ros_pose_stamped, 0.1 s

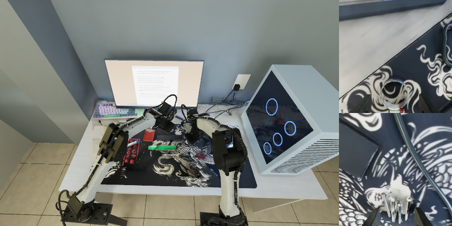R 404 -178 16, 5 4 -100, 62 -78 0, 40. L 495 -23 27, 37 -26 -89, -56 -83 0, 55. Camera -59 -62 837, 64 4 -77, 7 -100 1
right_pose: {position: {x: 0.4040, y: -0.1776, z: 0.0162}, orientation: {x: -0.944, y: -0.329, z: -0.030, w: 0.011}}
right_gripper: {position: 0.0399}
left_pose: {position: {x: 0.4947, y: -0.0231, z: 0.0268}, orientation: {x: 0.930, y: -0.287, z: 0.221, w: 0.069}}
left_gripper: {position: 0.0554}

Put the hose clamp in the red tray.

right_pose: {position: {x: 0.4039, y: -0.1776, z: 0.0083}, orientation: {x: -0.943, y: -0.333, z: -0.024, w: 0.009}}
right_gripper: {position: 0.0292}
left_pose: {position: {x: 0.4969, y: -0.0243, z: 0.0179}, orientation: {x: 0.928, y: -0.286, z: 0.230, w: 0.071}}
left_gripper: {position: 0.0502}
